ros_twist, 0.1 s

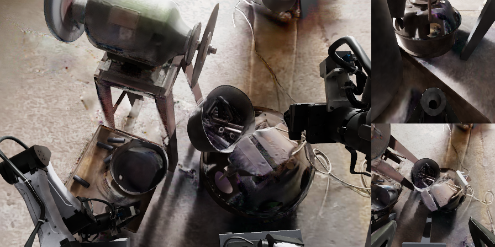R 274 -276 600, 51 1 -86, 1 -100 -1, 92. L 133 147 33, 23 -82 -52, -96 -28 1, 20. Camera 96 -9 1099, 33 -4 -94, -6 -100 2

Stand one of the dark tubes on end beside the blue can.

right_twist: {linear: {x: 0.000, y: 0.000, z: 0.000}, angular: {x: 0.00, y: 0.00, z: 0.00}}
right_gripper: {position: 0.092}
left_twist: {linear: {x: 0.007, y: 0.007, z: -0.005}, angular: {x: 0.07, y: -0.06, z: -0.08}}
left_gripper: {position: 0.048}
